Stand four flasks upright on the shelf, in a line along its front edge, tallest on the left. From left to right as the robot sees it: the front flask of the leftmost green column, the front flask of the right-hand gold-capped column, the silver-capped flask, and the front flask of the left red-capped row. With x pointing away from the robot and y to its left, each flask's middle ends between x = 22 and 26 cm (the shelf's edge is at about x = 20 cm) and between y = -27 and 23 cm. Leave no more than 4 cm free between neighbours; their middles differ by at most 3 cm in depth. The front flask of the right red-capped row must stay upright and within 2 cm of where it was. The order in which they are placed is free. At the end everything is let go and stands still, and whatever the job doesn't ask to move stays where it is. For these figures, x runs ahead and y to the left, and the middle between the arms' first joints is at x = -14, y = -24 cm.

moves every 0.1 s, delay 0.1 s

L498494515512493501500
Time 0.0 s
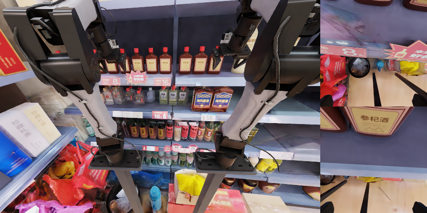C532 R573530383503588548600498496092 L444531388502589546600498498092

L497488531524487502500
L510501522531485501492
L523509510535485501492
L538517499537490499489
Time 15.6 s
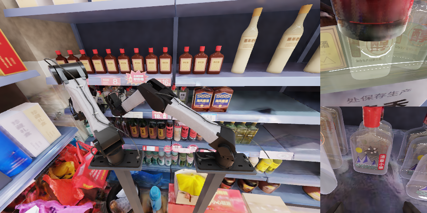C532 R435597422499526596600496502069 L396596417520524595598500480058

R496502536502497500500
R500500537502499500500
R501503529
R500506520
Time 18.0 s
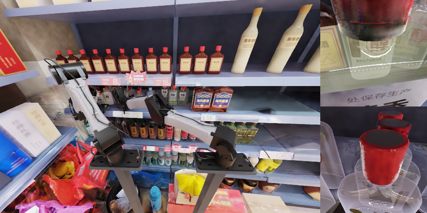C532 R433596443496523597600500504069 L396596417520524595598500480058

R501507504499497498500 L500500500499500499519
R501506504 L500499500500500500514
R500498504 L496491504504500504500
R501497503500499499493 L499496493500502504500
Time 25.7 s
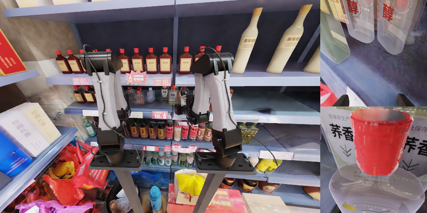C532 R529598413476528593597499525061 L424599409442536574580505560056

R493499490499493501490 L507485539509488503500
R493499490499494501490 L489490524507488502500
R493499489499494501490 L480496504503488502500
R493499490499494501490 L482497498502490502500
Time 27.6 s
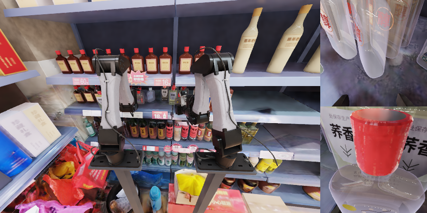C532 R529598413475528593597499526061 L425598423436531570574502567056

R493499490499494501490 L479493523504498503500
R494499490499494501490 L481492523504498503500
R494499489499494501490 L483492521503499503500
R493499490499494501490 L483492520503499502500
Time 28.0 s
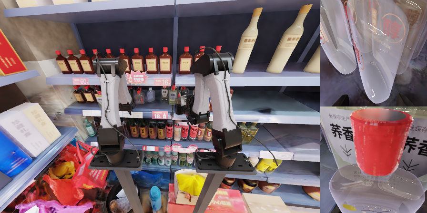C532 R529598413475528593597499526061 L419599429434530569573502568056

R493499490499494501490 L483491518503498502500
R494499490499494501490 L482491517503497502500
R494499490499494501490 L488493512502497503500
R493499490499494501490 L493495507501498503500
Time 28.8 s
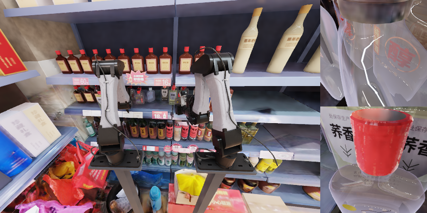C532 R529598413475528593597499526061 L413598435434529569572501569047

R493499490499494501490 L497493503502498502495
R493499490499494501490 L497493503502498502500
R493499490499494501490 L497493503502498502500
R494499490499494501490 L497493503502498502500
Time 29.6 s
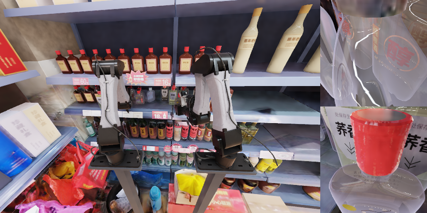C532 R529598412474528592596499528061 L414599435434529569573501569034

R495499495499496500490 L497484502503497503486
R495499495499496500490 L497484502503497503486
R495499495499496500490 L497484502503497503493
R495499495499497500490 L497484502503497503493
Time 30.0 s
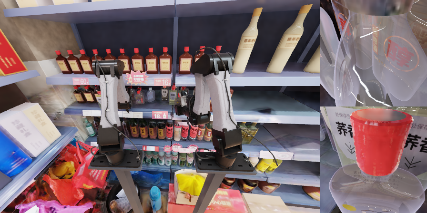C532 R528598412473528592596499528061 L413599435434529569573501569031

R496499496 L496485502503497503493
R497499497 L497485502504497502490
R498499498 L497485502504498502490
R497499498 L498485502505498501490
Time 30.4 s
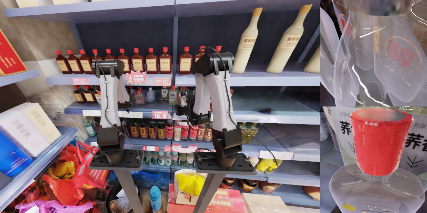C532 R528598411472528592596499529061 L413599435433529568572503570031

R497499498 L498485503505499501490
R497499498 L498485503505499501490
R498499498 L498485503505499501490
R498499498 L499485503505499501490
R498499498 L499485503505499501490
R498499498 L499485503505499501490
R498499498 L499485503505499501490
R499499498 L499485503505499501490
L499486503505499501490
L499486503505499500490
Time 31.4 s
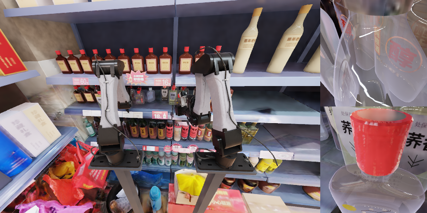C532 R528598411472528592595499530061 L413599435432529568572504570031

L499486503505499500490
L499486503505499500490
L499486504506499500490
L499487504506499500490
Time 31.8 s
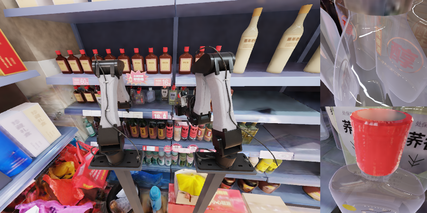C532 R528598411471528591595499530061 L413598434432529567571505570031

L499487504506500500490
L499487504506500500490
L500487504506500500490
L507475505509503501490
L512464506512505502490
L526461501512515502490
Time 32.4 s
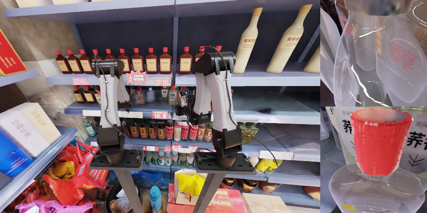C532 R528598410471529591595499530061 L412597435432528567571505570031

L540464495512525501490
L539477489508533500490
L531486488506536500490
L522489489506537499490
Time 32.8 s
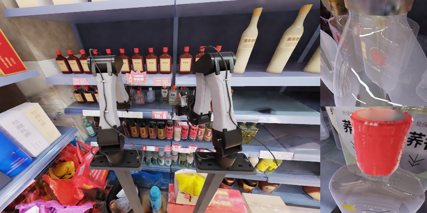C532 R528598410471529591595499530061 L420591431446526580583503555031

L513488487506536499490
L514486487507536499490
L519483488508537499490
L522483488508538499490
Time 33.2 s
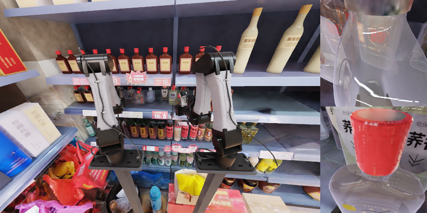C532 R528598410471529591595499530061 L419595425469531590595502532031

L521484487508538499490
L517485485508536500490
L514487483507534500490
L502489483506525501490
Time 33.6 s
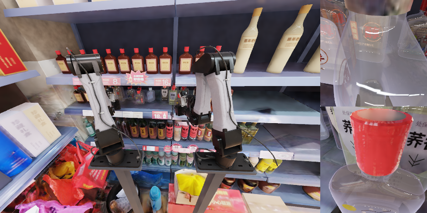C532 R528598410471529591595499530061 L417594420493530595600499507031

L491492484505517502490
L495498491504512502490
L503505497502510502490
L513513501500510500490
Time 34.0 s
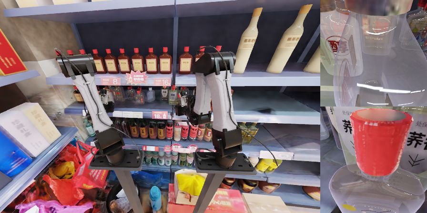C532 R528598410471529591595499530061 L411593415501528596600500499031

L516521501498510498490
L515518500499509497490
L514511501500508497490
L514504502502508497490
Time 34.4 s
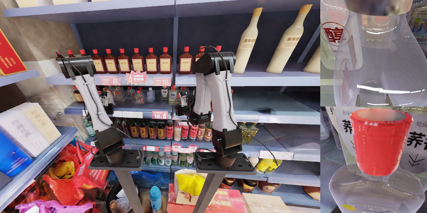C532 R528598410471529591595499530061 L411598415502531595600501498031

L514502502502508498490
L513502502502508498490
L514502502502508498490
L513502502502508497490
L514502502502508497490
L514502502502508497490
L514503501502508497490
L514503501502508497490
L514503501502508497490
L513503501502508497490
L513503501502508497515
L512501501502507498515
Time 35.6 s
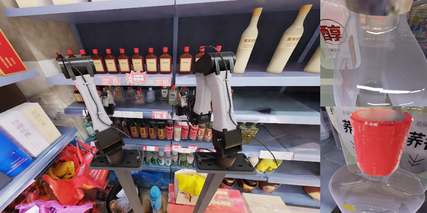C532 R528598410471529591595499530061 L411598415504531595600500496032

L510500501502506498511
L511506498499505497500
L511509497498504496500
L511509497498504496500
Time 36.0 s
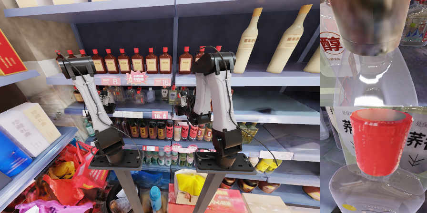C532 R528598410471529591595499530061 L411596416505528596600502494044

L513515484494506496500
L515521471489507495500
L497508463492497497500
L478492458496486499500
L490486461500478499505
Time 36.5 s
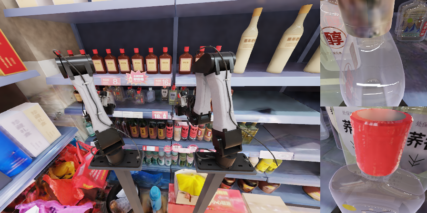C532 R528598410471529591595499530061 L410595411504529596600504495044

L508489466501474498505
L538503472500474493509
L554511477499475491507
L559520476496475491509
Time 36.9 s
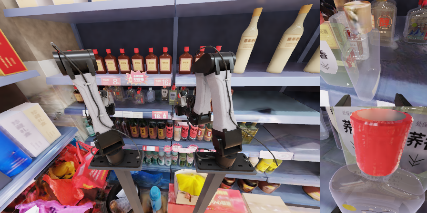C532 R528598410471529591595499530061 L417591403485529594599506514053

L555524472493474493506
L551524471492475497509
L549526469491476501506
L548524469492478503509
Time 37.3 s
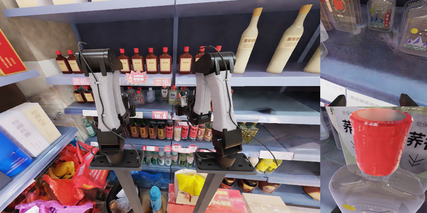C532 R528598410471529591595499530061 L446596401479535591598503521064

L545521471493479506506
L558504487500486504509
L571493496504493502507
L564491510505497501507
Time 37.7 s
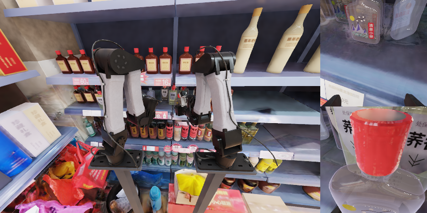C532 R528598410471529591595499530061 L475596400477534591597502523075

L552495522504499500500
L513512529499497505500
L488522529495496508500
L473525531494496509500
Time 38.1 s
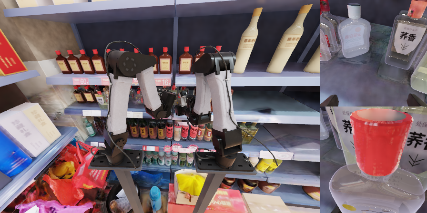C532 R528598410471529591595499530061 L495589409481525595597494522080

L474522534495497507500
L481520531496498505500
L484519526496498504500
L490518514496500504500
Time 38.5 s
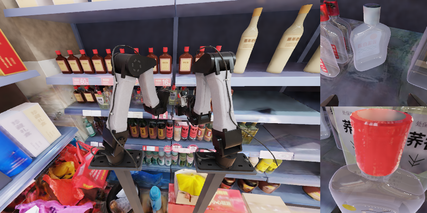C532 R528598410471529591595499530061 L486592420472525593596497529080

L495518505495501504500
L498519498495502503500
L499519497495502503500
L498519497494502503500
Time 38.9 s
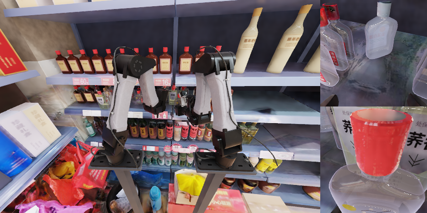C532 R528598410471529591595499530061 L484592424471524593595498530080

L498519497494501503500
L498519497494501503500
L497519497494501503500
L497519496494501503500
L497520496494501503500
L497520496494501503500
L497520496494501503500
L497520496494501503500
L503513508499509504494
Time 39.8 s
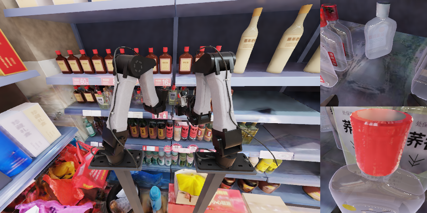C532 R528598410471529591595499530061 L485591424472524593595497530080

L510504520504517504494
L503503528505516504490
L497502532505513503493
L496501533504509502495
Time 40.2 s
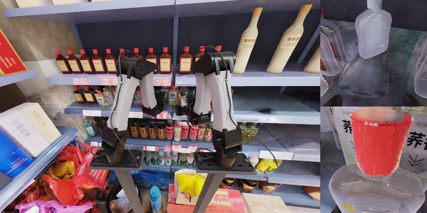C532 R528598410471529591595499530061 L484596429480523595598501520070

L496501531503507502500
L497499528503504501500
L497498526503502500500
L499500516
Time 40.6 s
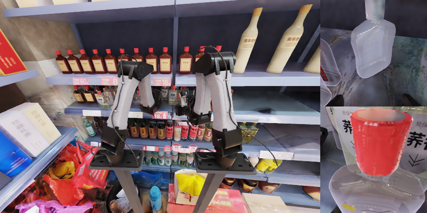C532 R528598410471529591595499530061 L481595438483520597599501517067

L500503507
L500506500
L500506500
L500506500
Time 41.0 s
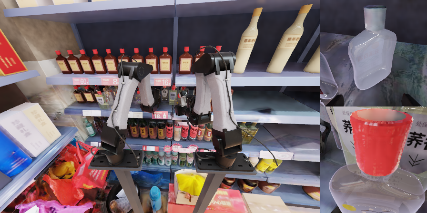C532 R528598410471529591595499530061 L481594442483518597599500517067

L500506499
L500506500
L500506500
L500506500
L500506500
L500506500
L500505500
hold
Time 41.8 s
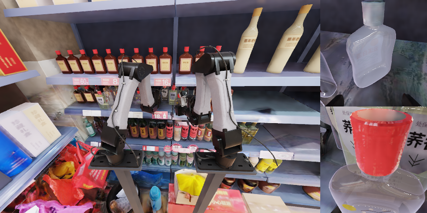C532 R528598410471529591595499530061 L481595442484519597599501516067

hold
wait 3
L499501506500501500500
L500503511498502501500
L499503517
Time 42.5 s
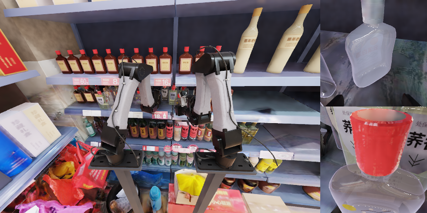C532 R528598410471529591595499530061 L481596443485518597599501515067

L499503520
L499506520497501502500
L498509519496501502500
L497508517496500502500
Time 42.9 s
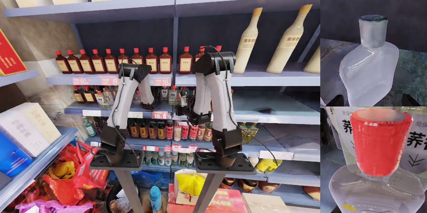C532 R528598410471529591595499530061 L480593451485515598599499515067

L497505517497499501500
L498506511497500501500
L500508504496500501500
L500500500500500500500
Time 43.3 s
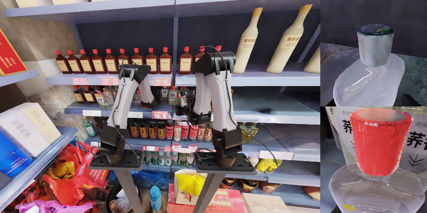C532 R528598410471529591595499530061 L479592455485514598599499516067

hold
L500500499
L500500498
L499500497
L500503493
L500503493
L500503494
L499504498
L499504499
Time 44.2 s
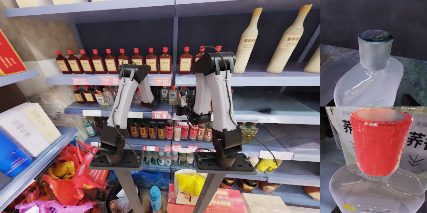C532 R528598410471529591595499530061 L479591455485513598599498515067

L500504499
L500504499
L500504499
L499504499
L500504499
L500504499
L500504499
L499504499
L499504499
L499503499
L500504499
L499504499
L499504499
L499503499
L504503497498503501500
L508502495499506501500
L510502492498509501493
L510503488498510501493
L509503485498511501489
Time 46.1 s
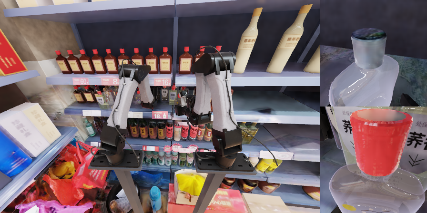C532 R528598410471529591595499530061 L480592455489514598599499511063

L509498485499511501493
L509493487500511500488
L509488489501510500491
L507484490502508499488
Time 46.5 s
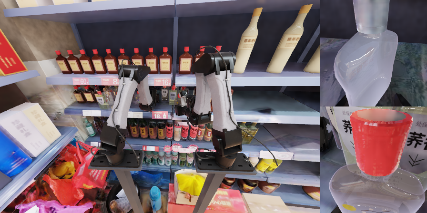C532 R528598410471529591595499530061 L482597451497519598600502503048

L505484491502506499493
L503484493503504499500
L502483495503502499500
L502483495503502499500
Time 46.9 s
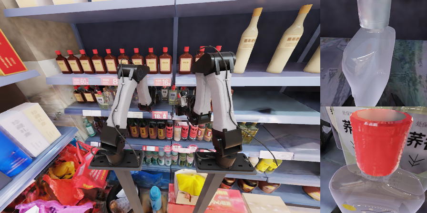C532 R528598410471529591595499530061 L483597450501520598600502498039

L502483495503502499500
L502483495503502499500
L501483496503501499500
L501483496503501499500
L501484496503501499500
L501483496503501499500
L501484496503501499500
L501483496503501499500
L501483496503501499500
L501483496503501499500
L504485498503505499518
L508487501502508499518
L506489506502508499510
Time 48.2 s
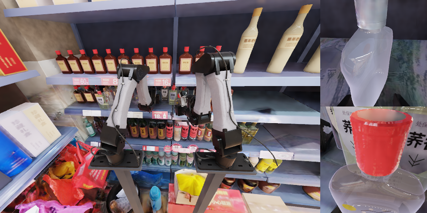C532 R528598410471529591595499530060 L484597449504520598600502496052

L502491510502506499500
L501491512503504499500
L501492514503502499500
L502496512
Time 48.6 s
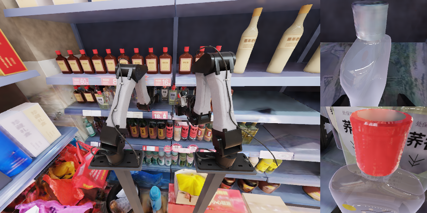C532 R528598410471529591595499530060 L483595452509518598600501491057

L502501510
L501506506
L501509503
L500511502
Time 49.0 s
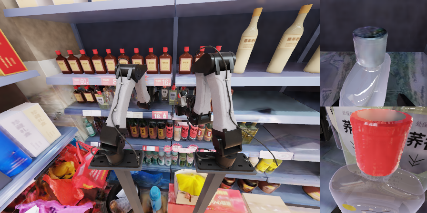C532 R528598410471529591595499530060 L484592454510514598600500490057

L500512502
L501511502
L500511502
L500511502
L500511502
L500511502
L500510502
L500510502
L500509501
L500508501
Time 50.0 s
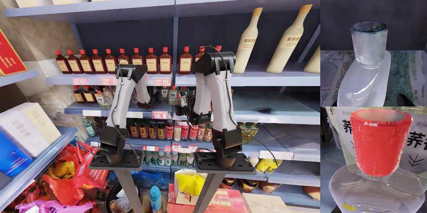C532 R528598410471529591595499530060 L484593454510515598599500490057

L500508501
L500507501
L500507501
L500507501
L500507501
L500507501
L500507501
L500507501
L500506501
L500505500
L500502500
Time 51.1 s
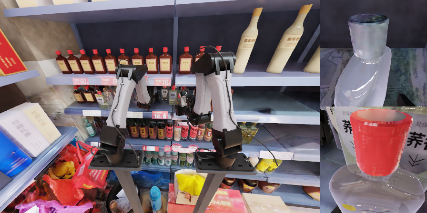C532 R528598410471529591595499530060 L484594455510516598599501490057

hold
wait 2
L500500500500500499493
L500500500500500499493
L500500500500500499486
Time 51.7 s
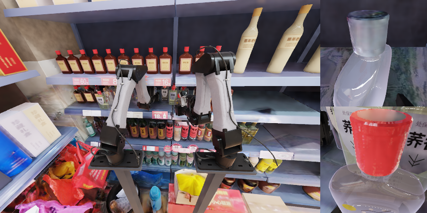C532 R528598410471529591595499530060 L484595455510517598599501490053

L500500500500500499486
L500500500500500499486
L501500500500500500486
L501500500500500500486
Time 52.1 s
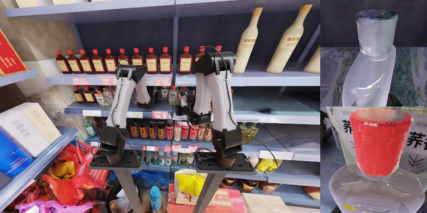C532 R528598410471529591595499530060 L484595455510517598599501490032

L501500500500500500486
L501500500500500500486
L501500500500500500486
L501500500500500500493
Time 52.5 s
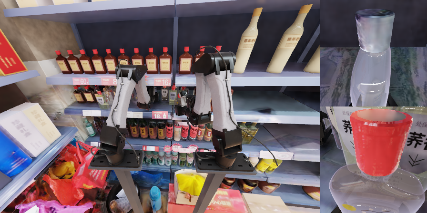C532 R528598410471529591595499530060 L484595455510517598599501490027

L501500500500500499493
L501500500500500499493
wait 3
L498486498505498499490
L496471497509496498490
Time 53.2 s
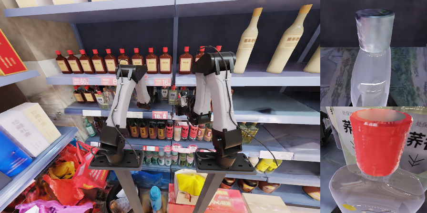C532 R528598410471529591595499530060 L484595455510517598599501490027

L494465484511495497490
L491458471512493496490
L490457454512493496490
L491455445512494496490
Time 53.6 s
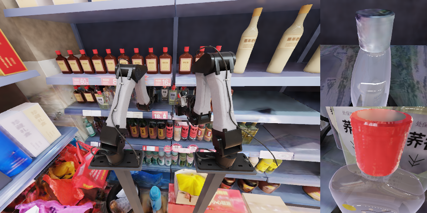C532 R528598410471529591595499530060 L482595449508517598600501492026

L490463439510494496490
L488471436507494496490
L499474433504502497490
L511478430500511497490
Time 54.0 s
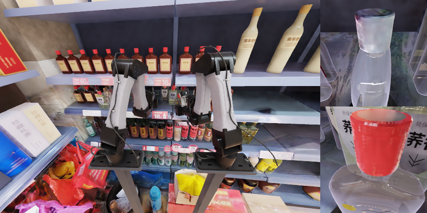C532 R528598410471529591595499530060 L481595429506520598600503493026

L498475443501514497490
L481473457502516496490
L455472479505512496490
L437472494507508497490
